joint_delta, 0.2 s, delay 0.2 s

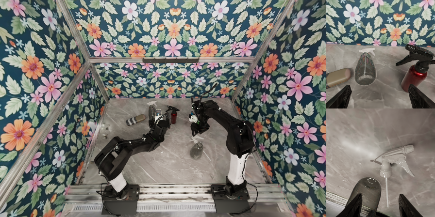R joints 21 116 97 -79 -9 -3, 323 -159 104, -19 10 -98, 38 -91 -17, 51. L joints -41 96 48 28 -40 -16, 407 95 172, 96 2 -28, 3 -100 2, 83. Camera -113 69 903, 64 0 -77, -1 -100 0

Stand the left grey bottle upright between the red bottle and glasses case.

R500500500500500500501 L623546738076659431505
